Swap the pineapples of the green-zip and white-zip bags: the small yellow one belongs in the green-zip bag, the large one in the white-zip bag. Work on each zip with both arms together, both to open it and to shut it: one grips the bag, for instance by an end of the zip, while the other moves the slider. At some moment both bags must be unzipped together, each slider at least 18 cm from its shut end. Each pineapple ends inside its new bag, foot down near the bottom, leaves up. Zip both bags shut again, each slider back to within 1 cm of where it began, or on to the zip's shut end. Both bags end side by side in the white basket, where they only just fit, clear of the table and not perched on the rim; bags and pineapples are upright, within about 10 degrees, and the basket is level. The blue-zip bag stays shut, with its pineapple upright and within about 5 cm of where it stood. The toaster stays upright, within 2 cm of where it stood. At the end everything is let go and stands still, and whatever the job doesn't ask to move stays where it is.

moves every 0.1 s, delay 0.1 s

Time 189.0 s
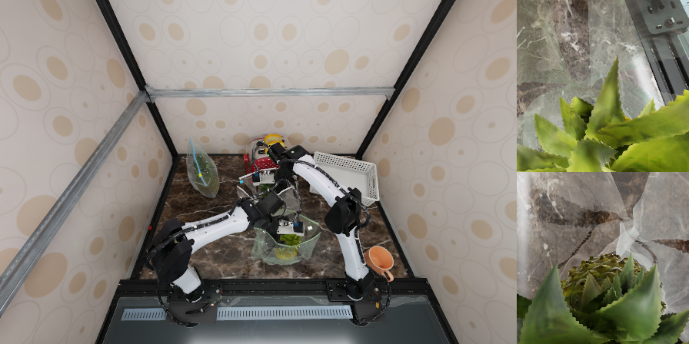C550 R510681369468595496495502600075 L527685318564575483473500404068

R496459504503501513500 L499465500
R492443502502500519500 L498450499
R492436497500500523500 L495444497
R494435495498500525500 L492441494498501497500
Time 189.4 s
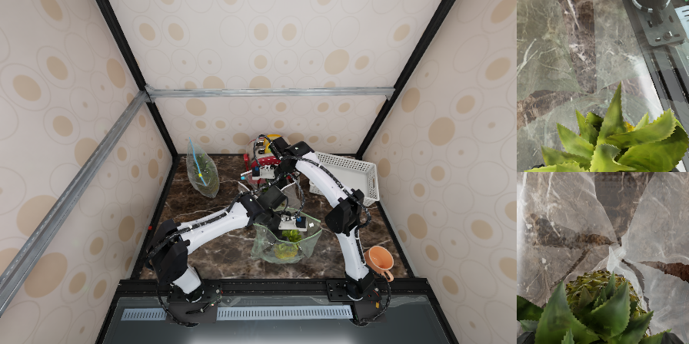C550 R507671371457590500495498600075 L528676319565575484474502404068

R494437491496499526500 L490438492497501495500
R497438487496499528500 L490436491495501492500
R500438484496499529500 L490435490494501490500
R513450477498504524500 L500447486494502493467
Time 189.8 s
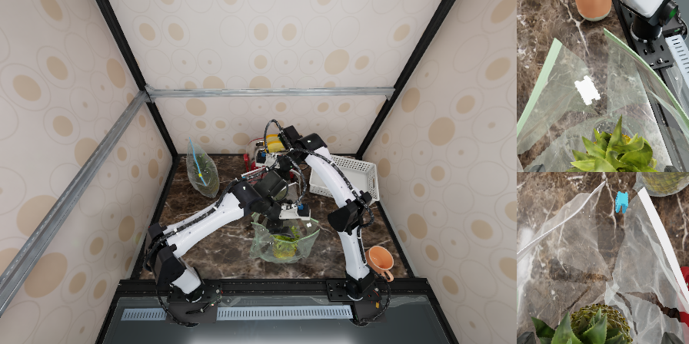C550 R505656370438578498496500600075 L528656320569570485474504403068

R522457474502509519500 L511458481494502497467
R525466475504511514500 L516472480495502500483
R525467480508512513500 L513491485494502502500
R527474484507513512500 L505506493494500504500
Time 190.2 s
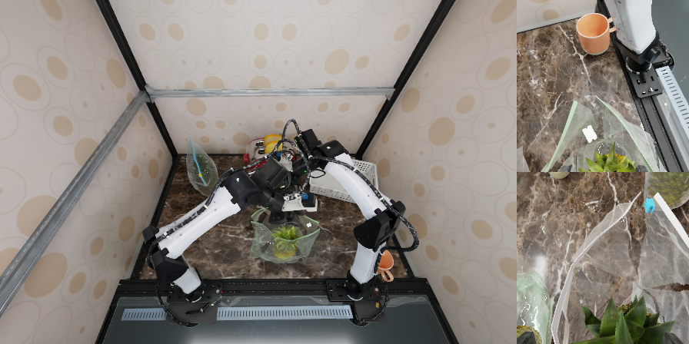C550 R513648360428569501505504600075 L531639316574565483473506404035

R531483482505514510500 L500509498496499504500
R522484490505511508500 L500505499497499502500
R522483488506511508500 L501504500
R525485485506512507500 L501503500
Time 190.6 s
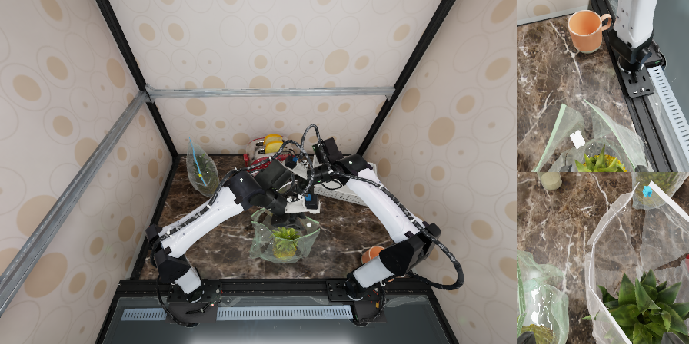C550 R522646353424564511517502599075 L531641315572567481473501404035

R533490478504514507500 L501503500
R526486486505511506500 L501503500
R524486485506511506514 L501503500
R524491483505511505514 L501502500
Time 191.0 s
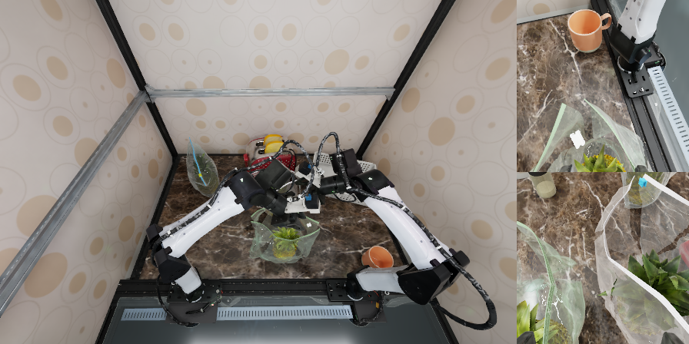C550 R530643346422559521527502596079 L531641315572567481474501404035

R529497475503512505508
R523492483504510504500
R521491481506507505500
R521496478505506506500
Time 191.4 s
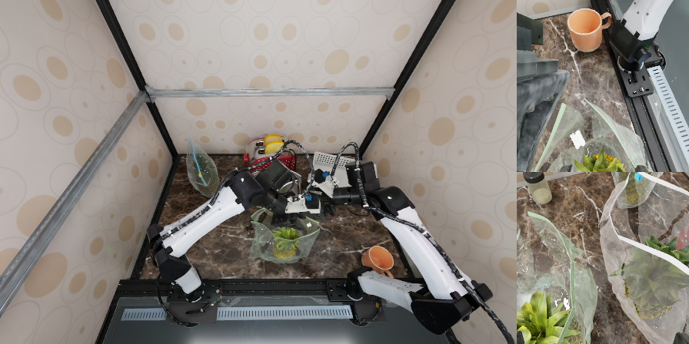C550 R537643338422556528535502594090 L531641315572567481474500404035

R524501470504505507500
R517496475504502506500
R514494472504501507500
R514498468503500506500
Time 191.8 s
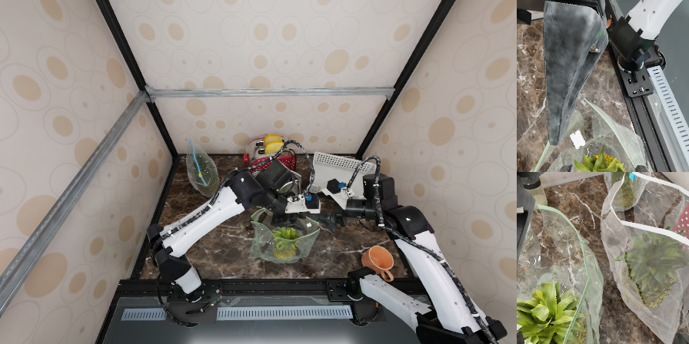C550 R544642331421550536541500591090 L531641315572567481474500404035

R516504463501501506500
R513500467502500505500
R510500470502498505500
R508503475501498504500
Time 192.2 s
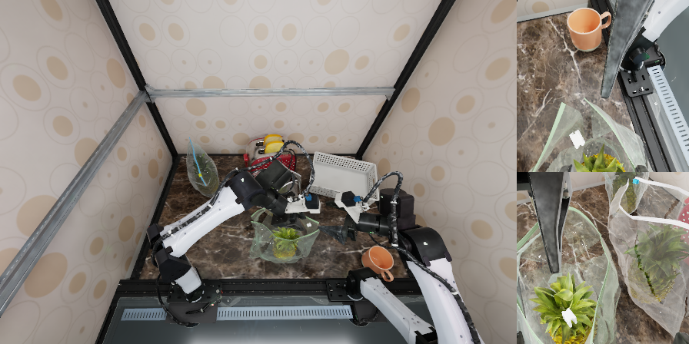C550 R549640320419544540544499590090 L531641315572567480474500404035

R507505477500498504500
R505503476502497504500
R504502479502496503500
R502503481502496503500
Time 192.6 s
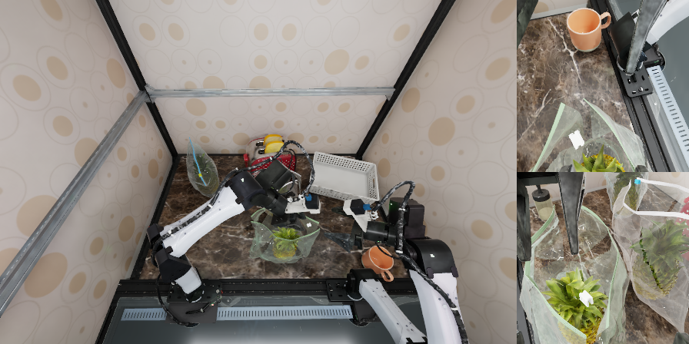C550 R552641315419541542546501589090 L531641315572567480474500404035

R501502482502496502500
R500500482503496502500
R500499483503496502500
R500497483504497502500
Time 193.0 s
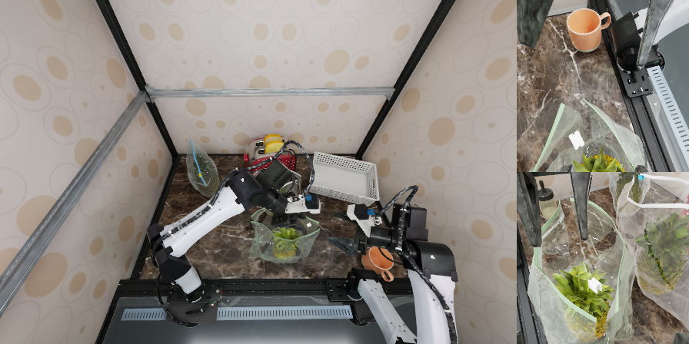C550 R554643312418540541546503589090 L531641315572567480473500404035

R499496485504496502500
R497496489503496502500
R496497491502496502500
R496497493503497502500
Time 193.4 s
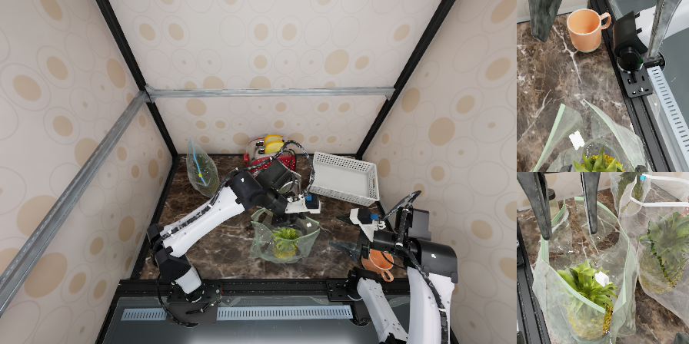C550 R555642310418539542546502589090 L531641315572567480473500404035

R497496494503498502500
R497496495503498502500
R498497496
R499498497
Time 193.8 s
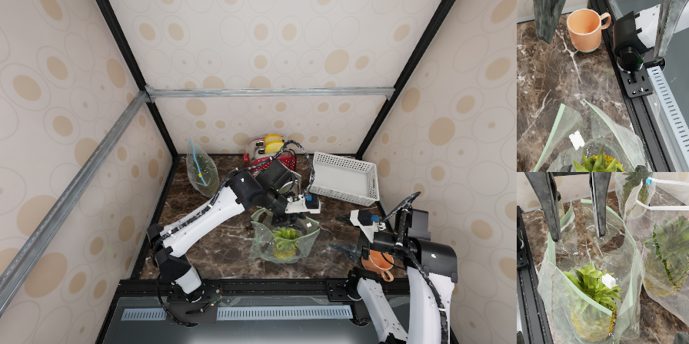C550 R554642309416538540544501590090 L531641315572567480473500404035

R500499498
R500499499
hold
hold
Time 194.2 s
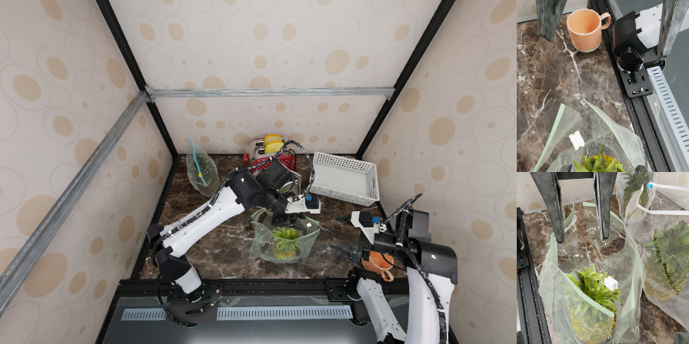C550 R554642308416537540543500590090 L531641315572567480473500404035

hold
R498507507502492499500
R496514513504485498500
R495521520504479498500
R495526524505476498500
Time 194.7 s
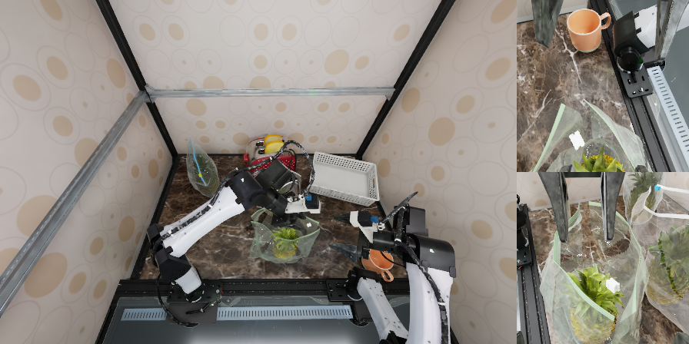C550 R553643310413537534536498593090 L531641315572567480473500404035

R491525520507480498500
R487522513509485498500
R488516506508491499500
R490511506507496499500
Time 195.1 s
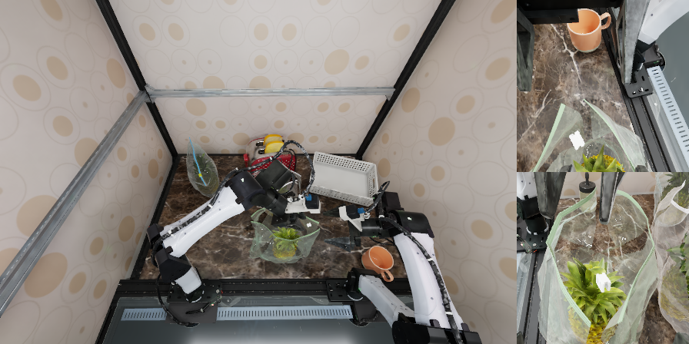C550 R550650315409537516516496599090 L531641315572567480473500404035

R491511508
R490512507
R492512508
R494512510498503498500
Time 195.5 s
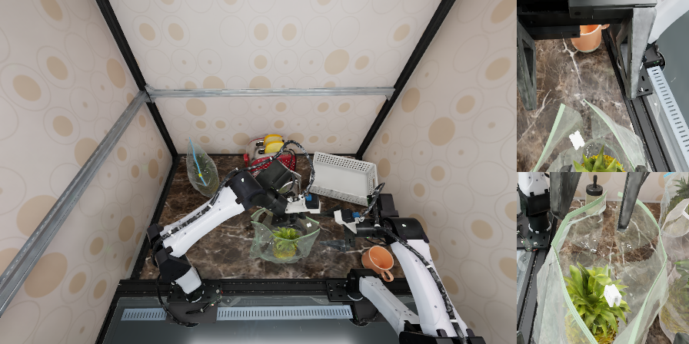C550 R547652315407535514511490599090 L531641315572567480473500404035

R495512510498504498500
R495513510498504497500
R495513509498504497500
R497511509498503497500
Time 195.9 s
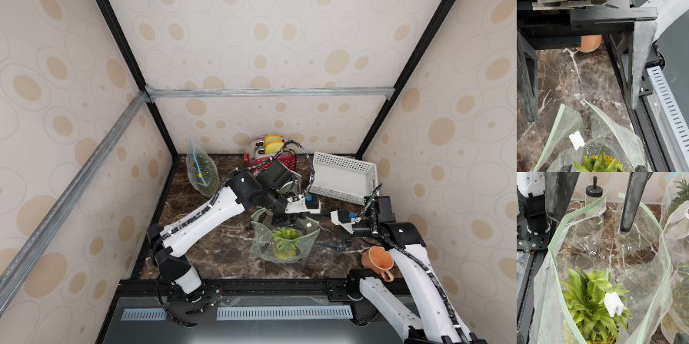C550 R545653315407535514511490599090 L531641315572567480473500404035

R499509509498504497500
R500508508498503497500
R500509507498503497500
R501509506499503497500
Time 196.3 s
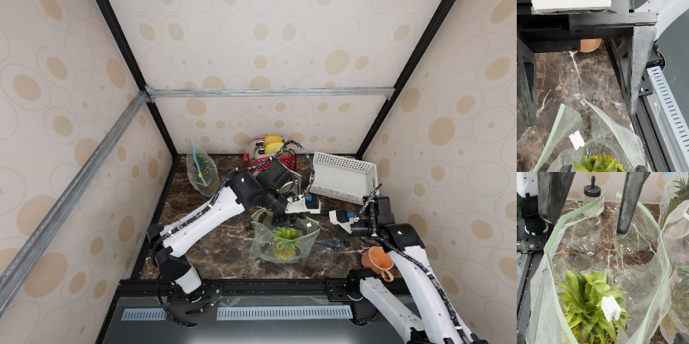C550 R544653316407535515512490599090 L531641315572567480473500404035

R501509506499503497500
R501508505499502498500
R500505503
R500503502
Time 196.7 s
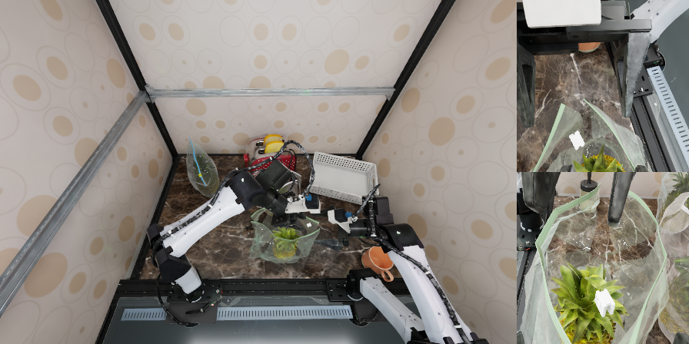C550 R544655317408537516514491599090 L531641315572567480473500404035

hold
hold
R500500500499500500460
R500500499500500500460
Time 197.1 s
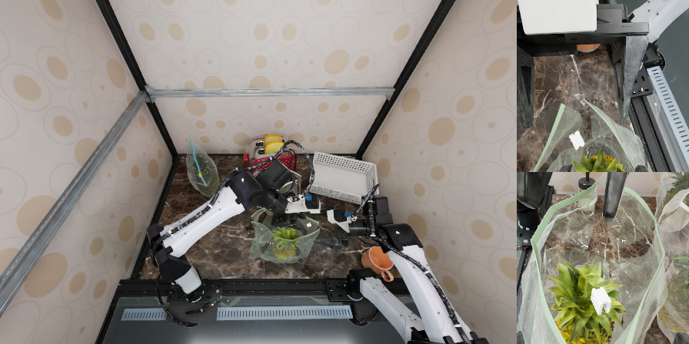C550 R544656318409537517514491599080 L531641315572567480473500404035

R500500499500500500460
R500500499500500500460
R500499499500500500460
R500499499500500500478
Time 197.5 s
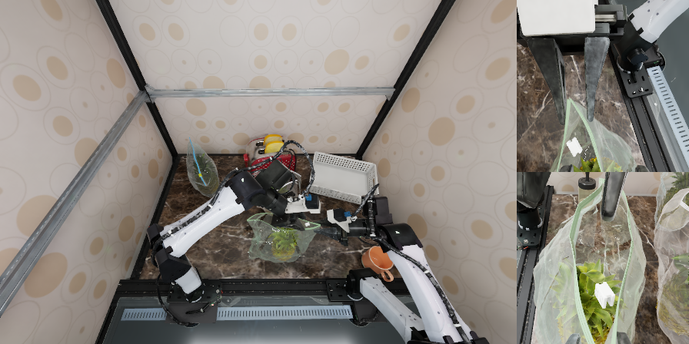C550 R544656318409537517514491599015 L531641315572567480473500404035

R500499499500499500492
R500499499500499500492
R500499499500499500492
hold
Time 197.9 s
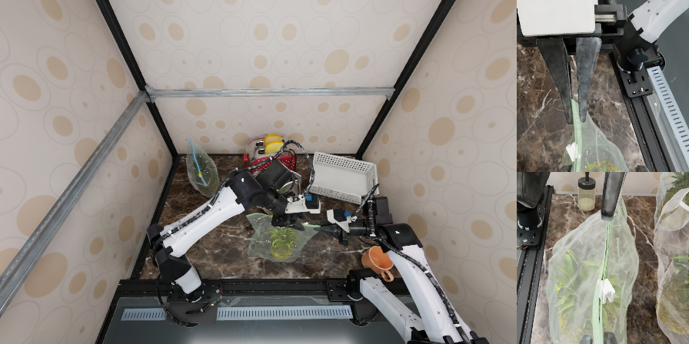C550 R544656318409537517514491599008 L531641315572567480473500404035

hold
hold
hold
R500498499
hold
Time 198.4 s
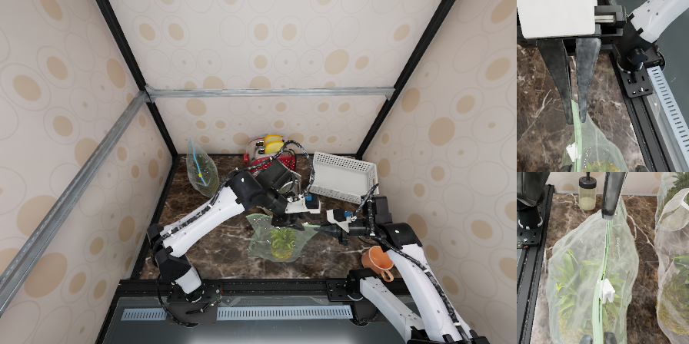C550 R544656318409538516514491599008 L531641315572567480473500404035

hold
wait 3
L496500505500498500500
L494500509500496500500
L492499512500495500500
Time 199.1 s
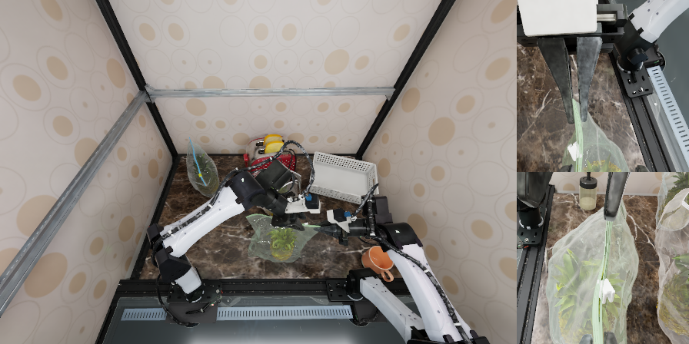C550 R544656318409538516513491599008 L531642315572567480474500403035

L492497511501495500500
L492495510501495499500
L492495509501495499500
L491495509501494499500
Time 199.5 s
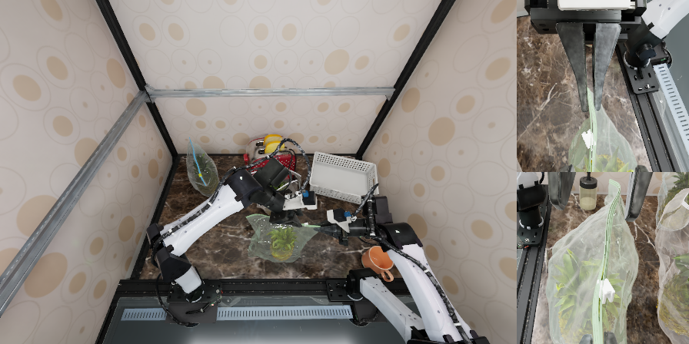C550 R544656318409538516513491599008 L530643319572567483478499403035

L491493508502494499500
L492491506502495499500
L493490504503496498500
L493490503503497498500
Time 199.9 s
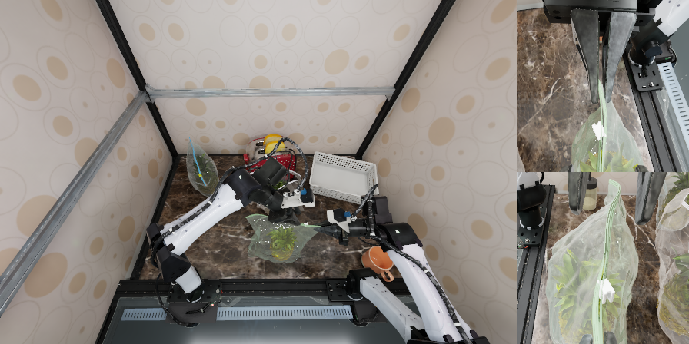C550 R544656317409538516513491599008 L529644321572568484481497402035

L494490502503497498500
L494490501503497498500
L494490501503497499500
L495491501503498499500
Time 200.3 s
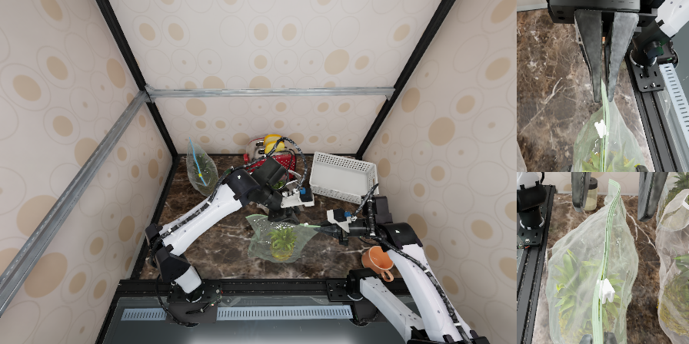C550 R544656317409538516513491599008 L528643321572567485482498402035

L497494502
L499498502
hold
hold
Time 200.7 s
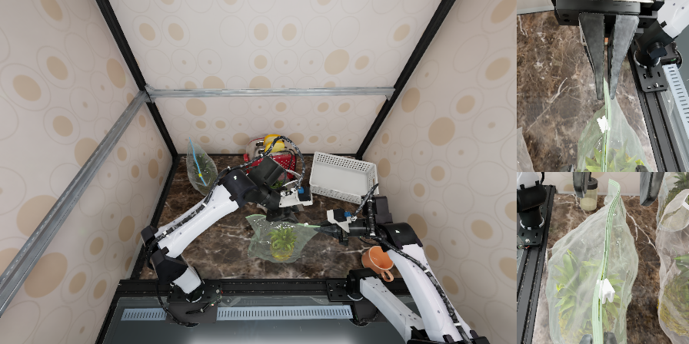C550 R544656317409537516513491599008 L527642321573567488483500401035

hold
hold
hold
hold
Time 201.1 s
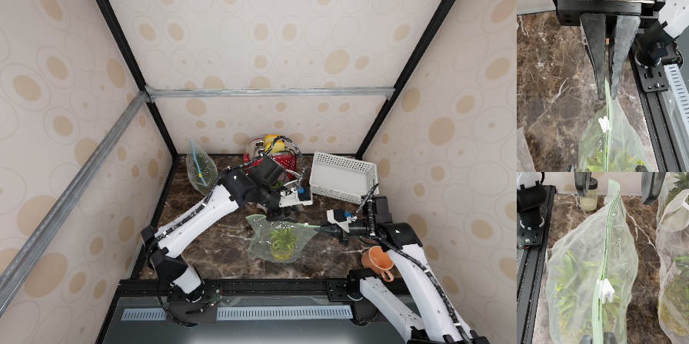C550 R544656317409537516513491599008 L527641321573567488483501401035

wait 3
L508511497
L515519496
L519526496
L520526496
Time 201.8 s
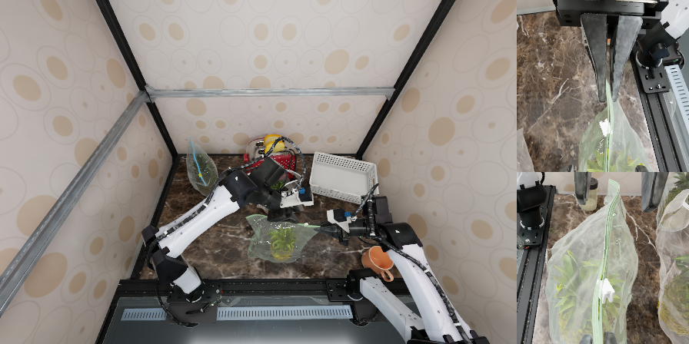C550 R544656317409537516513491599008 L529644321573567488483500401035

L516516499
L515513501
L514515501
L513519500
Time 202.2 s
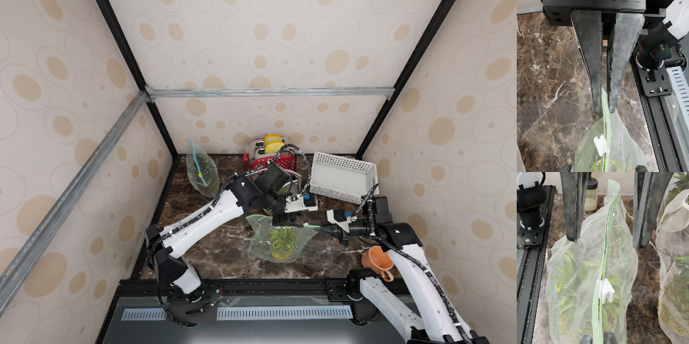C550 R544656317409537516513491599008 L532647320573567488483501401035

L513519499
L513517500
L512518500
L511519500
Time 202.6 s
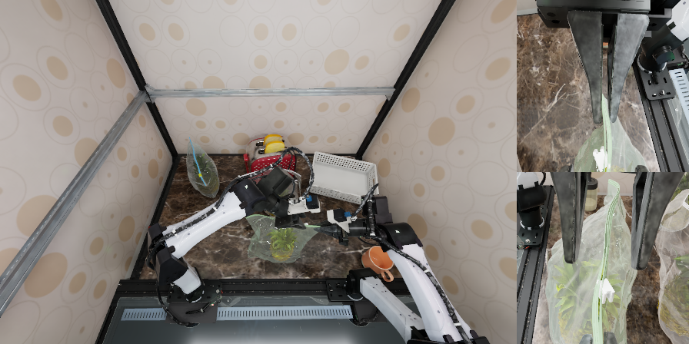C550 R544656317409537516513491599008 L534649320574566489484502401035

L511519499
L509516499
L507514500
L506513500
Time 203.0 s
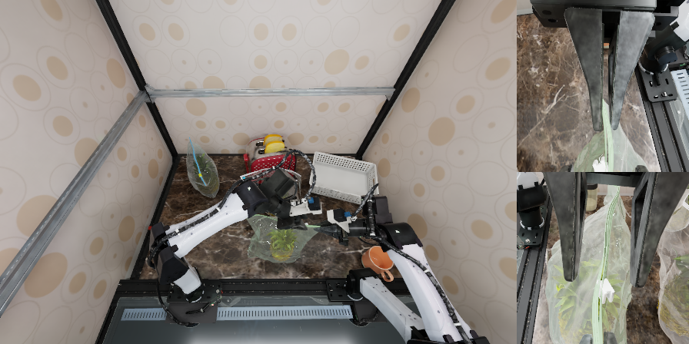C550 R544656317409537516513491599008 L536651320574566489484502401035

L505513500
L505513500
L505513499
L504511499
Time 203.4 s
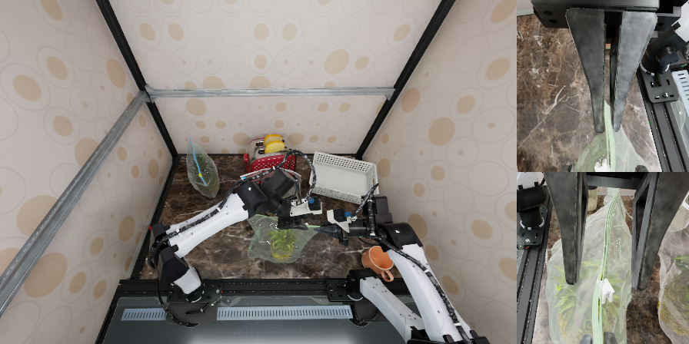C550 R544656317409537516513491599008 L536652320574566489484502401035

L503507499
L501502500
hold
L500499500500500499473
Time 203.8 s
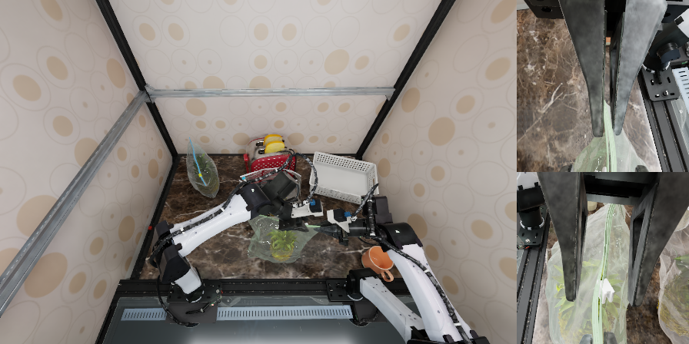C550 R544656317409537516513491599008 L537654320573567488484501401035

L500499500500500500473
L500499500500500500487
hold
hold
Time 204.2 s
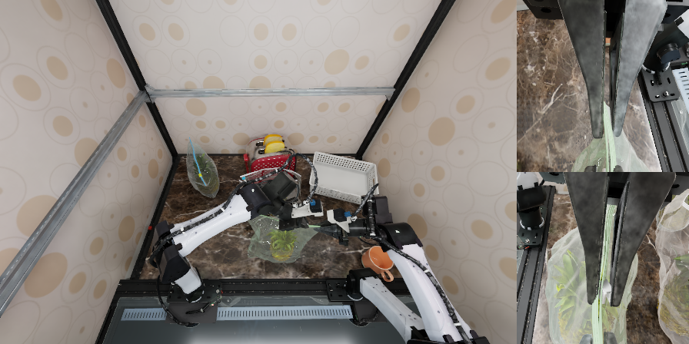C550 R544656317409537516513491599008 L538654320573567488484501401008

hold
L491500501
L483500503
L469502504
L456503505
L461502504
L459502505
